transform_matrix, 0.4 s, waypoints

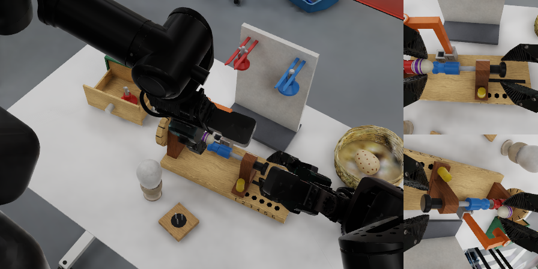R 532 -123 98, 31 75 -59, 81 12 57, 39. L 495 11 150, 39 4 -92, -91 -16 -39, 24. Camera 18 -325 967, 47 34 -81, 59 -81 0
right matrix: -0.498 0.811 0.307 0.532 0.653 0.118 0.748 -0.123 0.571 0.573 -0.588 0.098; gripper: 0.039
left matrix: 0.161 -0.908 0.387 0.495 -0.987 -0.159 0.039 0.011 0.026 -0.388 -0.921 0.150; gripper: 0.024

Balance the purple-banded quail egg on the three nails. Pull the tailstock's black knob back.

right matrix: -0.496 0.810 0.312 0.526 0.659 0.118 0.743 -0.141 0.565 0.575 -0.592 0.113; gripper: 0.042
left matrix: 0.222 -0.851 0.477 0.458 -0.934 -0.327 -0.147 0.008 0.281 -0.412 -0.867 0.139; gripper: 0.018
